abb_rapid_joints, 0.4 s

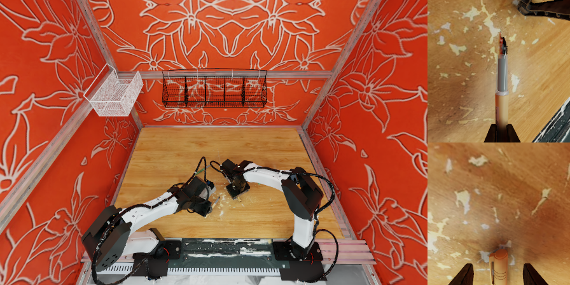R joints 45 110 74 -52 0 15, 247 -56 20, 2 2 -100, 51 -86 -1, 48. L joints -43 72 35 -28 20 -18, 156 80 54, 6 -52 -85, -51 -75 42, 9. Camera -127 53 880, 64 1 -76, 1 -100 -1
T_ROB_R: MoveAbsJ [45.0,110.4,73.9,-52.2,0.5,14.7], vmax, fine, tool0;
T_ROB_R: g_MoveTo 48.0;
T_ROB_L: MoveAbsJ [-43.5,72.3,34.8,-28.2,19.7,-17.7], vmax, fine, tool0;
T_ROB_L: g_MoveTo 9.5;

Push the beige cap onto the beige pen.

T_ROB_R: MoveAbsJ [45.0,110.4,72.3,-51.7,0.1,14.7], vmax, fine, tool0;
T_ROB_R: g_MoveTo 46.9;
T_ROB_L: g_MoveTo 0.0;
